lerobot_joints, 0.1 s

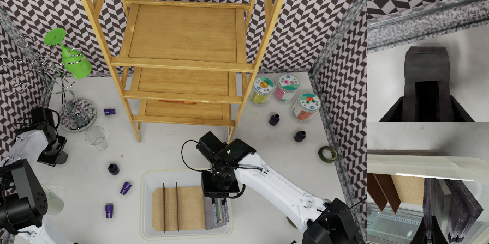R joints 39 95 75 -71 -15 36, 198 -89 116, -19 18 -97, 2 -98 -19, 7. L joints 17 114 77 -41 -17 -58, 373 471 26, 9 33 -94, 97 -24 1, 56. Camera 15 -3 941, 47 0 -88, -2 -100 -1
{"right_j1.pos": 38.6, "right_j2.pos": 95.4, "right_j3.pos": 74.7, "right_j4.pos": -70.7, "right_j5.pos": -14.9, "right_j6.pos": 35.8, "right_grip.pos": 7, "left_j1.pos": 16.9, "left_j2.pos": 114.0, "left_j3.pos": 76.9, "left_j4.pos": -41.0, "left_j5.pos": -16.7, "left_j6.pos": -57.8, "left_grip.pos": 60}

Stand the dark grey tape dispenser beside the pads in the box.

{"right_j1.pos": 38.7, "right_j2.pos": 95.3, "right_j3.pos": 74.7, "right_j4.pos": -70.1, "right_j5.pos": -14.4, "right_j6.pos": 35.7, "right_grip.pos": 4, "left_j1.pos": 16.9, "left_j2.pos": 114.0, "left_j3.pos": 76.9, "left_j4.pos": -41.1, "left_j5.pos": -16.5, "left_j6.pos": -57.8, "left_grip.pos": 53}
